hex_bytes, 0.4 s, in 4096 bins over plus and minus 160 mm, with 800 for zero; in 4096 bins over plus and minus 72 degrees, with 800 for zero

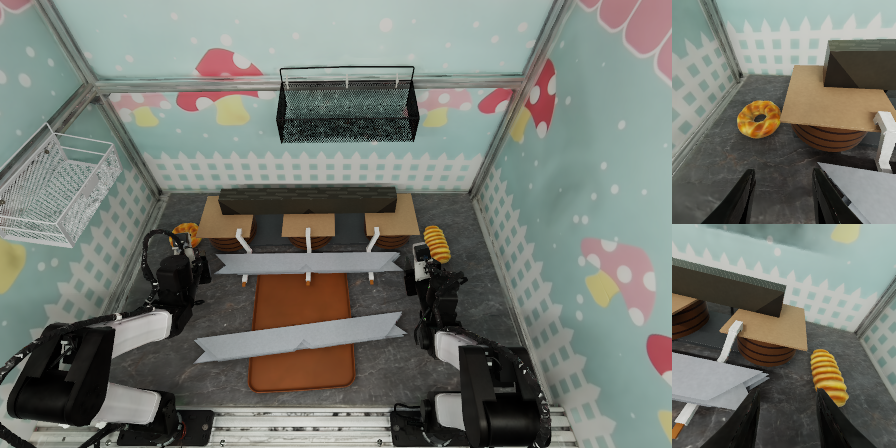R 219 753 489, -6 21 98, 97 -21 11, 43. L -391 777 512, -23 37 90, 97 9 21, 44. Camera 894, 0 78 63, 100 0 0

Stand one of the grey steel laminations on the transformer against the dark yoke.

94771082D86B6F06BDA6A94C90875579571C972A72
